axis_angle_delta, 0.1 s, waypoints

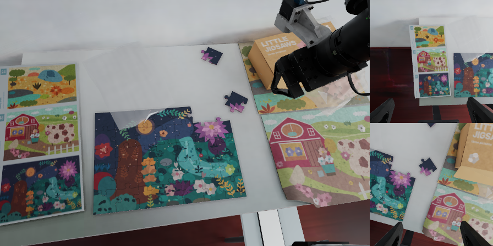R 319 -255 202, 24 8 -97, 33 -95 0, 76. L 275 272 316, 47 -2 -88, 0 -100 2, 95. Camera 78 12 582, 41 -13 -90, -13 -99 8

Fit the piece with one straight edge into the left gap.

right position: 2.5 2.1 -3.8; rotation: -0.11 0.31 0.94 10.1; gripper: 7.6
